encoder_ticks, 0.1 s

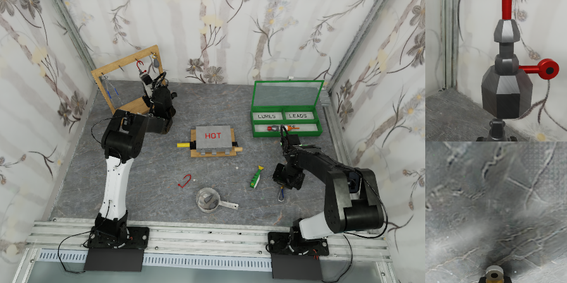R joints 7 85 41 -46 0 32, 209 -279 19, -2 0 -100, -42 -91 1, 11. L joints -16 134 81 57 -54 -7, 587 286 153, 79 61 3, 60 -79 14, 18. Camera -149 -6 903, 53 0 -85, 3 -100 1
2128,3013,2516,1521,2050,2410,11,1869,3578,2968,2697,1439,1967,18

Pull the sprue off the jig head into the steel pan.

2122,2996,2531,1501,2045,2530,0,1832,3548,2884,2727,1418,1966,0
